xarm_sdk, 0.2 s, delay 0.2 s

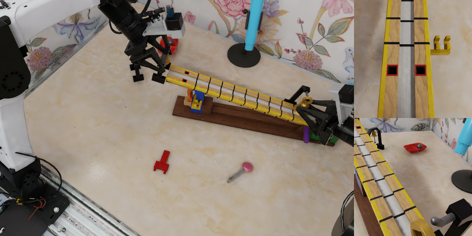R 512 -178 132, 21 97 -13, 98 -21 3, 27. L 410 173 195, 19 -59 -79, -94 -33 2, 63. Camera -7 -140 714, 46 30 -83, 54 -84 -1
right.set_servo_cartesian([512.3, -177.6, 132.4, 166.9, -82.1, 90.8])
right.set_gripper_position(241)
left.set_servo_cartesian([409.7, 172.7, 194.5, 178.3, -38.1, -69.7])
left.set_gripper_position(569)

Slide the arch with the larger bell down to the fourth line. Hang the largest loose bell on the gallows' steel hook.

right.set_servo_cartesian([520.4, -174.9, 141.6, 157.8, -81.2, 98.4])
right.set_gripper_position(0)
left.set_servo_cartesian([413.7, 168.1, 196.4, 179.5, -38.0, -70.3])
left.set_gripper_position(201)
